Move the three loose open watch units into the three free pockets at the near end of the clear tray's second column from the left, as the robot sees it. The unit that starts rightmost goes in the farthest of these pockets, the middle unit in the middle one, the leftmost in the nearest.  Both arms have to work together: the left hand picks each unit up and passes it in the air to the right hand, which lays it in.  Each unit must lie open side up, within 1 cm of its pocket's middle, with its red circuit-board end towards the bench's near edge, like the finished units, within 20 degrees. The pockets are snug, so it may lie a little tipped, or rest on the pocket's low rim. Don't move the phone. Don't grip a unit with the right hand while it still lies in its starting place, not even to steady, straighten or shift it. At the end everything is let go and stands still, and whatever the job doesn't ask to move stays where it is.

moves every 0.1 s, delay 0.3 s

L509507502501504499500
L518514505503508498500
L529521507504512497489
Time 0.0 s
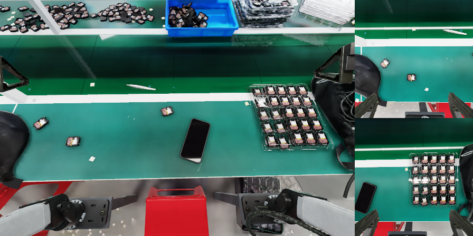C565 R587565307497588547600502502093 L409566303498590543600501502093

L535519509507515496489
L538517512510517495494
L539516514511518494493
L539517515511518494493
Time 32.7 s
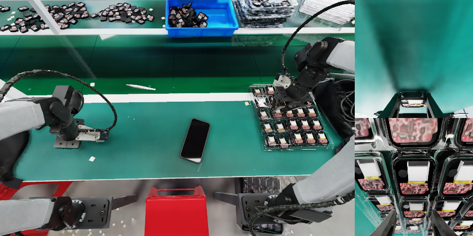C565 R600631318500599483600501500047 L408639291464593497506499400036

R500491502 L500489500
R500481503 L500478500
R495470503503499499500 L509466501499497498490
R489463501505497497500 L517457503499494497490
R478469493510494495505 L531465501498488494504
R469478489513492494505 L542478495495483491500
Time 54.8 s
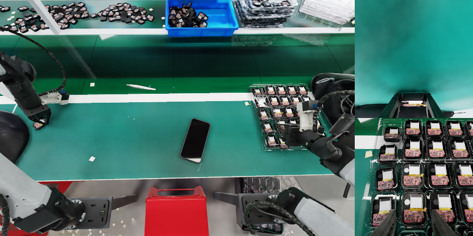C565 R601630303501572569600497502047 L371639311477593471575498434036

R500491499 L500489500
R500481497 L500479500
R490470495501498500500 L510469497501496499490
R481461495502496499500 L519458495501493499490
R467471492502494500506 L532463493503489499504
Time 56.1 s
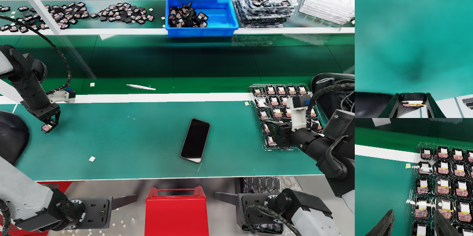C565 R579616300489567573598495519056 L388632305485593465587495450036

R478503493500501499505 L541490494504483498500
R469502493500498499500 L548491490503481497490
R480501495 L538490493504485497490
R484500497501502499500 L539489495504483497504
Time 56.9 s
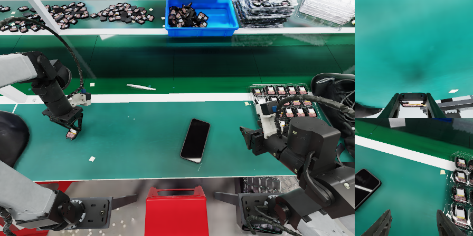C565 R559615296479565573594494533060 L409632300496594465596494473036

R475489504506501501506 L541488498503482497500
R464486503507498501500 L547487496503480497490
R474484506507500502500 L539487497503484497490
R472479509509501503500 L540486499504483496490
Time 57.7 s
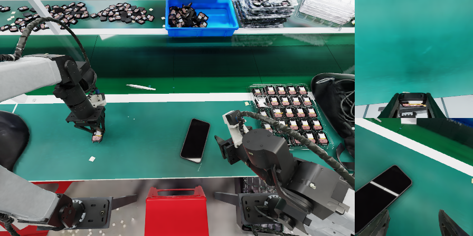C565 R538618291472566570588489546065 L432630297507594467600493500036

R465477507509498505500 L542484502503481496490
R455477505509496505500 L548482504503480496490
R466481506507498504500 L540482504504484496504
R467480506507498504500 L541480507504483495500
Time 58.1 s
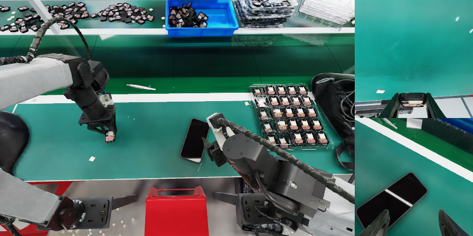C565 R526616290467564570584486553065 L444629296513594469598492516036

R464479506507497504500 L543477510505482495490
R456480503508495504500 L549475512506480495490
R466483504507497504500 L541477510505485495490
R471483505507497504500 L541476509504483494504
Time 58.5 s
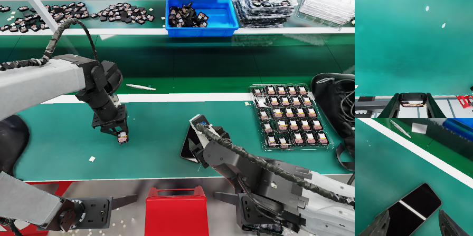C565 R516615289462562569580484557065 L454627295517594470596492527036

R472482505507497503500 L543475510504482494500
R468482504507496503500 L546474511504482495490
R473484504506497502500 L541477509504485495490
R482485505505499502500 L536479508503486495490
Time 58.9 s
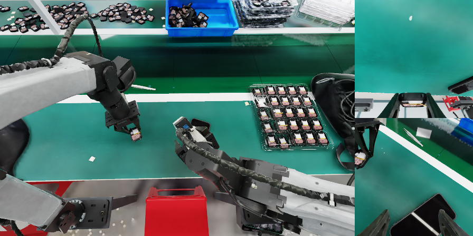C565 R506614288458559569577484562065 L466624296521594475591490540036

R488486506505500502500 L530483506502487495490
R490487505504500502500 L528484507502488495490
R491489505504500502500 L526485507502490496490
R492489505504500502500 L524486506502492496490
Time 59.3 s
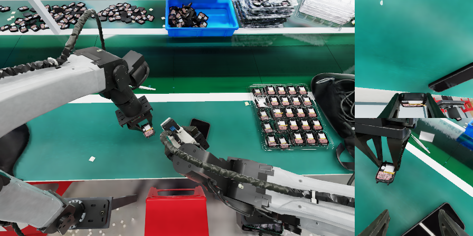C565 R499612287454558568574483565065 L476620298526595480585487551036

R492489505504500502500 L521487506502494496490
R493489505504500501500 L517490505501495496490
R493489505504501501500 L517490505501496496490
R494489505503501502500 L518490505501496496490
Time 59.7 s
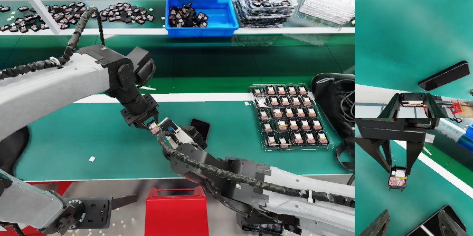C565 R498612288454557568574482565065 L481618299528595484580486558036

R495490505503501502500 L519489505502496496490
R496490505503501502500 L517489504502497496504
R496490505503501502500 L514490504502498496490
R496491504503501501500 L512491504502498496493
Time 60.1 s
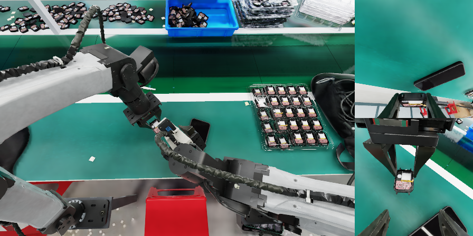C565 R497612287453557568574482565065 L483617299529594485578486561036

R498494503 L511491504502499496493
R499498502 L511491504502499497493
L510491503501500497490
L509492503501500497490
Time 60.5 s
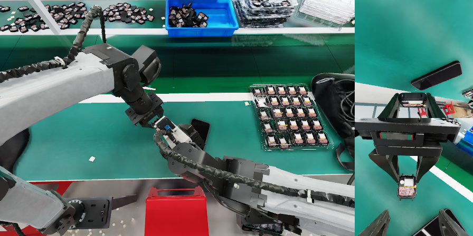C565 R496609289453554570574482564065 L485617299530594486576486563036

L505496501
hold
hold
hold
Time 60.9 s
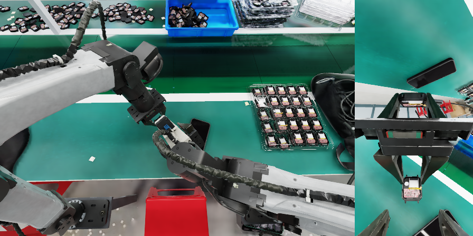C565 R496609289453554570574481564065 L487615300532594487576483563036

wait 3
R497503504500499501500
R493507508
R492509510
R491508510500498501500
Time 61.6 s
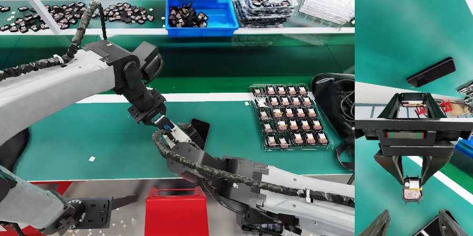C565 R495609289453554570574481564065 L487615300532594487576483563036

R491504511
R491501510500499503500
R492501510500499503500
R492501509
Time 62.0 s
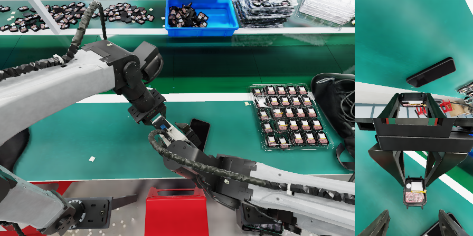C565 R493613291453554570574480565065 L487615300532594487576483563036

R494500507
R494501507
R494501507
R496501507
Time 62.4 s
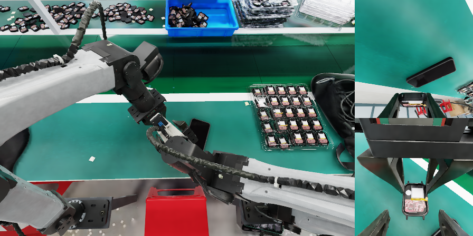C565 R491614293453554570574480565065 L487615300532594487576483563036

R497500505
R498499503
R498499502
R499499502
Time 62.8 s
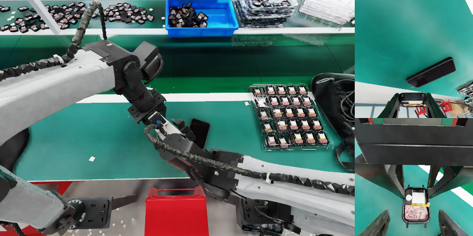C565 R490615295453553570574480565065 L487615300532594487576483563036

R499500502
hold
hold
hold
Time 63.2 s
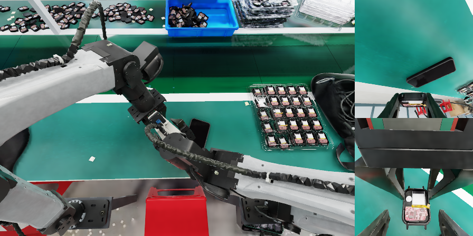C565 R490615295452553570574481565065 L487615300533594487576483563036

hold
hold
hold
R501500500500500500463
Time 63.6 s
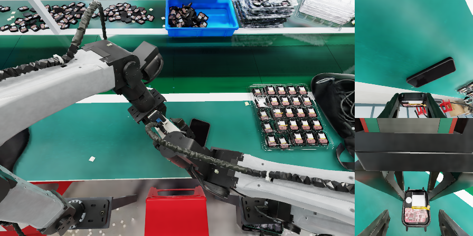C565 R490615295451553569573482565065 L487615300533594487576483563036

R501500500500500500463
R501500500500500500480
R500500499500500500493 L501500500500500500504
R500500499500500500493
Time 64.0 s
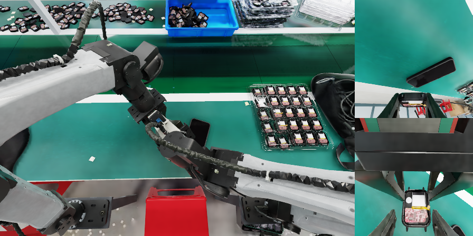C565 R490615295452553570574482565043 L487615300532594487576483563036

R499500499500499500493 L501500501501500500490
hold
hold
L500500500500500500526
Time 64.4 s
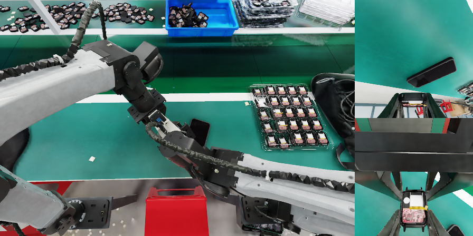C565 R490615295452553570574481565036 L487615300532594486576483563036

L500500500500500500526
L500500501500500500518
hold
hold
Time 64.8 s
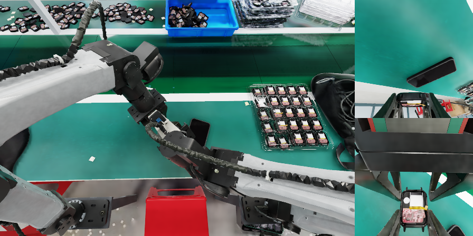C565 R490615295451553569573482566036 L487615300532594486576483563052

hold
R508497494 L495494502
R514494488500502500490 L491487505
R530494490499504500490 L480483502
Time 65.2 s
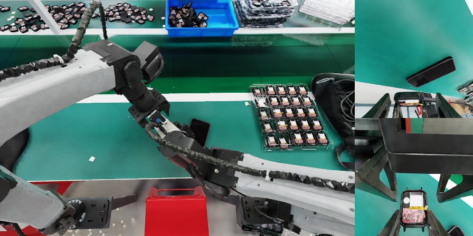C565 R490615295451553569573482566036 L488615300532594487576483563061

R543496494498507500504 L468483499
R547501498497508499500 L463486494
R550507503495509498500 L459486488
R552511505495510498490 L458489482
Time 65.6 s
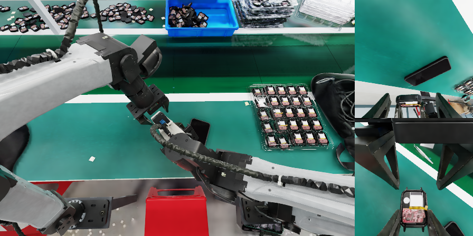C565 R493612293450552569573483566036 L486612303533594488575482563061

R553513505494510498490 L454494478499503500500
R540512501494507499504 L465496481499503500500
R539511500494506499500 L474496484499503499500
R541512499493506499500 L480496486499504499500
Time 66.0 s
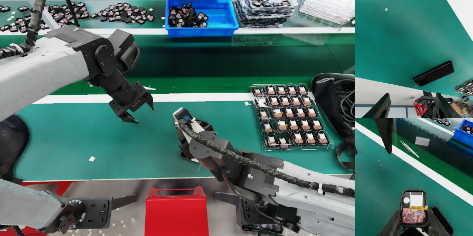C565 R507611295456552573579484559036 L474609302532594488575482564061

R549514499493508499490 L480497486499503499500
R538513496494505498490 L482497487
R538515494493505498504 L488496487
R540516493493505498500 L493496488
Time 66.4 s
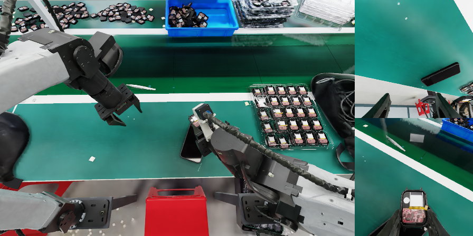C565 R519612298461554575584487553036 L466609300532594488575482564061

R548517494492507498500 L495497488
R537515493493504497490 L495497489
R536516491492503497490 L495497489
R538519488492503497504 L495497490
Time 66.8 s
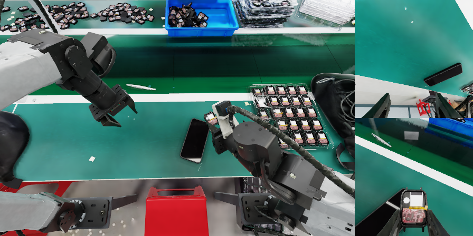C565 R534612299468555577589491544036 L463609300532594488576482563061

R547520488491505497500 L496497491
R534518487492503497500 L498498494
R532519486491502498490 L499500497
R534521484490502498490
